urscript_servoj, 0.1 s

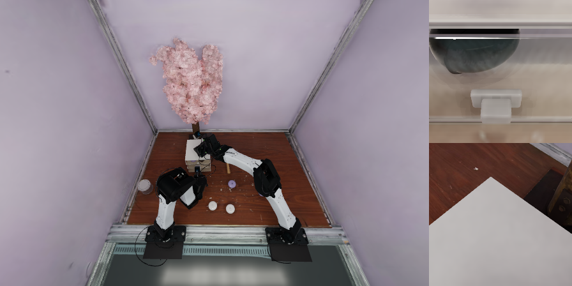R joints 46 133 114 -13 0 -1, 454 165 159, 58 60 -55, 72 -70 1, 54. L joints -40 114 21 67 -39 -17, 340 164 23, 93 6 -35, 6 -100 -1, 9. Camera -116 50 876, 64 2 -77, 1 -100 -1
servoj([0.8023, 2.3225, 1.9812, -0.2338, 0.0061, -0.0091]) # right
rq_move(97) # right
servoj([-0.6955, 1.9983, 0.3600, 1.1663, -0.6846, -0.3049]) # left
rq_move(229) # left

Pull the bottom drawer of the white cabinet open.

servoj([0.8034, 2.3318, 1.9727, -0.2391, 0.0056, -0.0114]) # right
rq_move(100) # right
servoj([-0.7083, 1.9962, 0.3563, 1.1703, -0.7063, -0.3114]) # left
rq_move(255) # left
